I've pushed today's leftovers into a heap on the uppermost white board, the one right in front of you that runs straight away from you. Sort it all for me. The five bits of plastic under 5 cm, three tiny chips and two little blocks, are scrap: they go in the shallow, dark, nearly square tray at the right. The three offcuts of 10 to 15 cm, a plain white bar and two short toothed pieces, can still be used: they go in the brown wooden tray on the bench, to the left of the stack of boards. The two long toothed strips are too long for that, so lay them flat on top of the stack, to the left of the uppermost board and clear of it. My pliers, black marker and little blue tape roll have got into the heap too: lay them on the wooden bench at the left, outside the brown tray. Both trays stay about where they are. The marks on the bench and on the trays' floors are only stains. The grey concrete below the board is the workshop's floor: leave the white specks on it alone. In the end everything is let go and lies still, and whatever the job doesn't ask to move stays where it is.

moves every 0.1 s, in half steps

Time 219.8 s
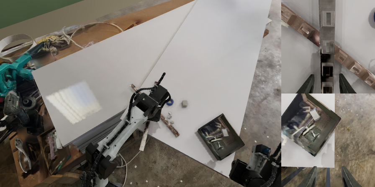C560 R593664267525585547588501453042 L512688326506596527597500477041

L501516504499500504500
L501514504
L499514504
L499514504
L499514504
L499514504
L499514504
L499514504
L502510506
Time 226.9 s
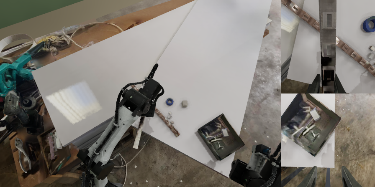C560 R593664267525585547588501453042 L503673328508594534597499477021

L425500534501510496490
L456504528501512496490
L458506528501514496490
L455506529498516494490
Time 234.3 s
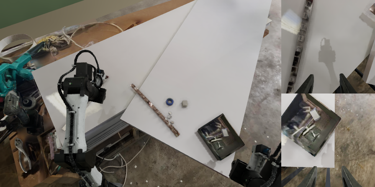C560 R593664267525585547588501453042 L452673345508593535597501476043

L576492487499460496500
L558492486499466498500
L554492485504462499500
L554492485508458500500
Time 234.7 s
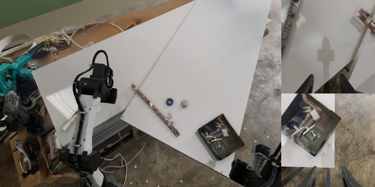C560 R593664267525585547588501453042 L465674343505594534599499488043

L570492482511456501500
L556486493515464500500
L552486498516460499500
L553488502517456501500
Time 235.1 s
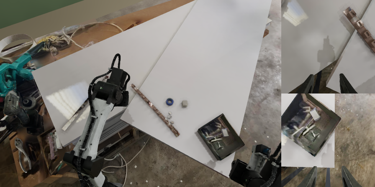C560 R593664267525585547588501453042 L476674339500593536600500500043

L565490501519454500500
L561490502517462501500
L558496505517460501500
L557500509518458503500
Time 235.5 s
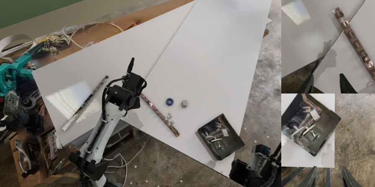C560 R593664267525585547588501453042 L488674336495591541599499514043

L571506505516458503500
L560508504514464504500
L549510503513464502500
L542508501515464502500
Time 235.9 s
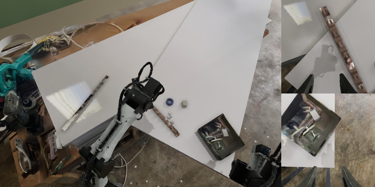C560 R593664267525585547588501453042 L500675336491589545597496525043

L554508500519466500500
L565510499519468500500
L560516498517470501500
L550516499515470502500
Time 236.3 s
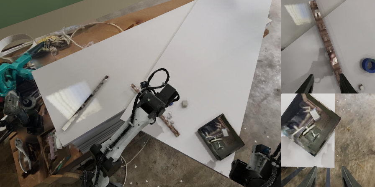C560 R593664267525585547588501453042 L512676334490586550594491534043

L534518496512472505500
L524512497510476505500
L516512497507482508500
L510512499505486509500
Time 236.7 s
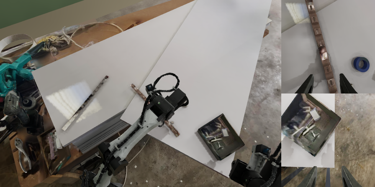C560 R593664267525585547588501453042 L519678333488584553591488540043

L508512498505488509500
L506512498503490510500
L496502501505492509500
L487492506509492508500
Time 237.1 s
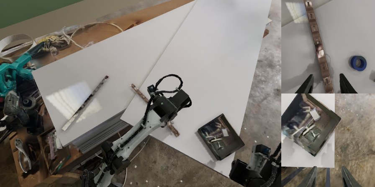C560 R593664267525585547588501453042 L521678333488584553590487542043

L483494505507494510500
L484494503507494508500
L484496503505494509500
L484496501505494509500
L484496501505494509500
L484496503505494509500
L485496500505494509500
L485496500505494509500
L486496502505494509500
L486496502505494509500
L486496502507494508500
L486496502507494508500
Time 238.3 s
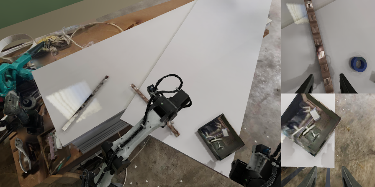C560 R593664267525585547588501453042 L521678333487583554590487542043

L486496502505494509500
L485496500504494507500
L485496500504494507500
L483510507502492512500
L477524514498490515500
L474544519493490519500
L474560523488490523500
L474566523486490523500
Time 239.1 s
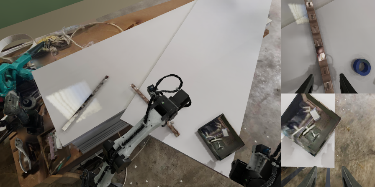C560 R593664267525585547588501453042 L520682335484584552590490543043

L473566521486490523500
L473554515488492521500
L475546508490494520500
L475542506489494518500
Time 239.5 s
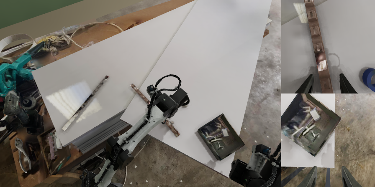C560 R593664267525585547588501453042 L519687337479585549589495546043

L476538503491496518500
L480534509494496514500
L485532513497496509500
L488524514499496509500
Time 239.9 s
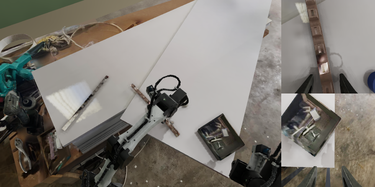C560 R593664267525585547588501453042 L518689337478585547589498546043

L488518510498498507500
L490512507500500506500
L490512507500500506500
L488514508500498506500
L488514508500498506500
